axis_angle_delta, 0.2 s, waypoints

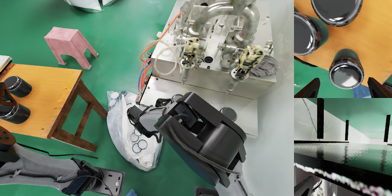R 325 -45 19, 74 -59 -33, 61 79 -5, 91. L 158 513 237, 7 9 -99, 40 -92 -5, 79. Camera 51 -1 582, 47 15 -87, 16 -98 -8

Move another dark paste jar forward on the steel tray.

right position: 1.2 -0.2 -0.2; rotation: 0.82 -0.57 -0.04 2.1; gripper: 9.2
left position: 0.3 -4.4 2.8; rotation: 0.60 -0.54 0.59 5.7; gripper: 8.1
